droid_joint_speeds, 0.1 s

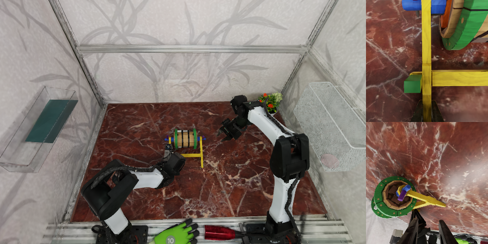R joints 13 117 102 -66 -27 60, 395 -132 120, 2 47 -88, -70 -62 -35, 26. L joints -43 96 37 3 -28 -34, 312 121 21, 69 0 -72, 1 -100 0, 10. Camera -124 66 885, 63 -1 -78, -1 -100 1

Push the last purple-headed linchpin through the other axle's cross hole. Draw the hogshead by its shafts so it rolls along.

[-0.01, -0.14, -0.17, 0.05, 0.05, -0.17, 0.72, 0.00, 0.00, 0.00, 0.00, 0.00, 0.00, 0.96]
